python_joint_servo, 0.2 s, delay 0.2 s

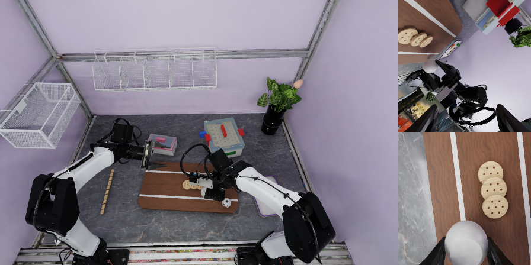R joints 33 82 53 -43 -18 -44, 226 -99 80, 8 42 -90, 98 -19 0, 47. L joints -13 96 68 -25 66 -86, 330 68 190, 2 -94 -33, 74 -21 64, 69. Camera -118 -63 881, 64 -1 -77, -2 -100 -1
right.servo_j([0.574, 1.435, 0.932, -0.753, -0.307, -0.775])
right.gripper.move(0.047)
left.servo_j([-0.223, 1.681, 1.181, -0.435, 1.144, -1.494])
left.gripper.move(0.069)

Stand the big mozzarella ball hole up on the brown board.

right.servo_j([0.627, 1.312, 0.899, -0.563, -0.250, -0.438])
right.gripper.move(0.003)
left.servo_j([-0.227, 1.663, 1.174, -0.390, 1.127, -1.515])
left.gripper.move(0.070)
